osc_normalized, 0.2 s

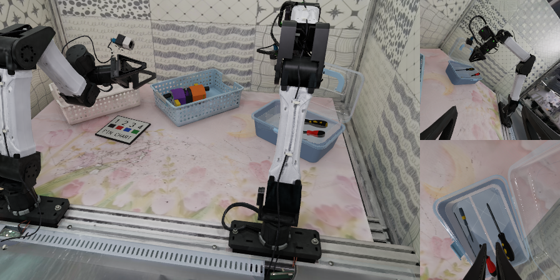R 451 -339 168, 18 -1 -98, 55 -83 11, 14. L 359 85 241, 9 -99 13, -74 2 67, 85. Camera -486 -237 638, 80 13 -59, 16 -99 0

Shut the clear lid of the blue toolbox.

[0.075, 0.037, 0.047, -0.012, -0.091, -0.197, 0.15, 0.000, 0.000, 0.000, 0.000, 0.000, 0.000, -0.83]
